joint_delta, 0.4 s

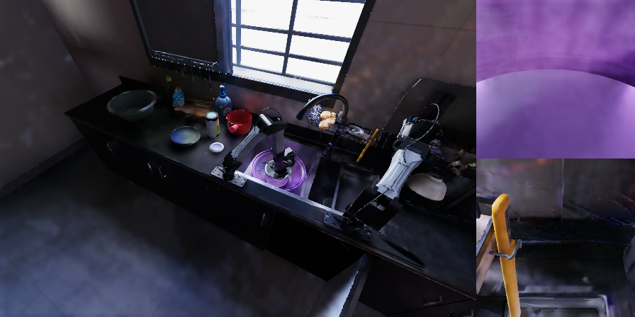R joints -17 51 65 -48 -16 -10, 275 -347 513, 85 2 -53, 2 -100 0, 92. L joints -38 135 54 5 -1 -2, 286 85 38, 20 -15 -97, -60 -80 -1, 66. Camera -573 -56 1068, 61 33 -73, 47 -88 -1

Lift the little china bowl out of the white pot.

L501444489455500501494
